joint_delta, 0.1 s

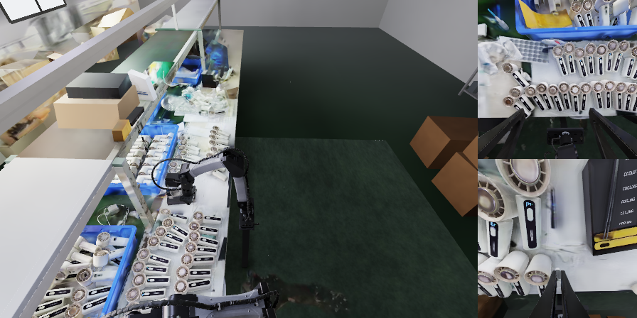R joints 1 97 73 -61 0 3, 321 -282 105, 9 1 -100, -2 -100 -1, 9. L joints 13 77 97 -84 6 12, 273 335 312, 45 -1 -89, 0 -100 1, 93. Camera 18 457 1137, 3 -73 -68, -100 -4 0

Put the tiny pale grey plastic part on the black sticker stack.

R372555571491486312495
